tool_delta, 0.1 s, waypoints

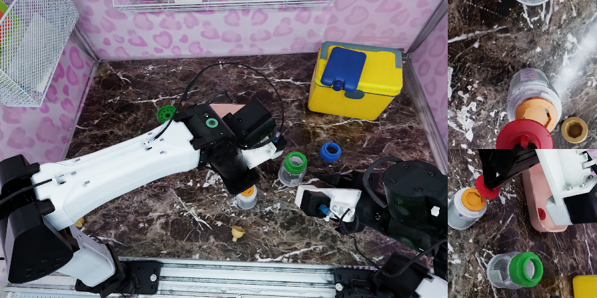R 136 475 165, -56 58 59, 23 -58 78, 27. L -3 559 215, 20 98 7, 45 -3 -89, 3. Camera 699, -7 88 46, 100 8 0

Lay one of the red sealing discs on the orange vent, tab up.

R499500500501499500499 L502505498502503499497
